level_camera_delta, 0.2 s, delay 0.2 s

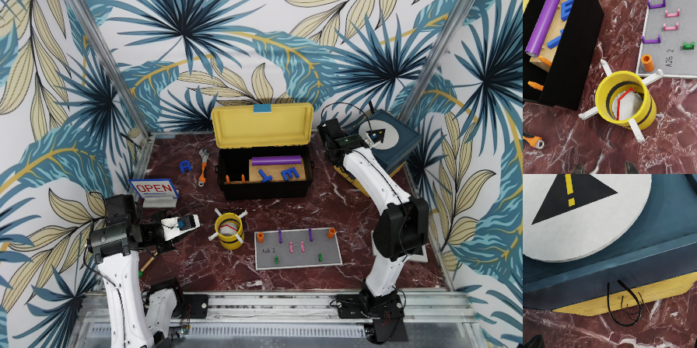R 299 752 573, 57 67 47, 45 23 -86, 93. L -216 711 309, 61 65 46, 26 38 -89, 24. Camera 974, -2 83 56, 100 2 0

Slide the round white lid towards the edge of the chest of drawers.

R522470508518542565501 L500500500500500500501
